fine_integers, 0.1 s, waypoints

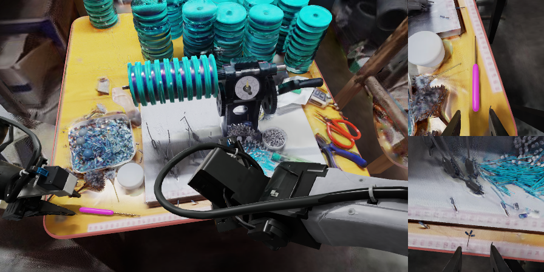R 222 -82 30, 40 6 -92, 18 -98 1, 29. L 235 219 35, -13 -68 -72, -99 17 1, 29. Camera 43 -4 560, 53 -6 -85, -7 -100 2
22192,-8240,3040,-30354,-2859,-6397,2880,23502,21872,3519,16010,-18949,6271,2855

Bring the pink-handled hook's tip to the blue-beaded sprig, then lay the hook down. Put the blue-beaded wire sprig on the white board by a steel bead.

22240,-7844,2472,-30277,-2896,-6209,2766,23265,20661,2769,15923,-18653,6509,2776
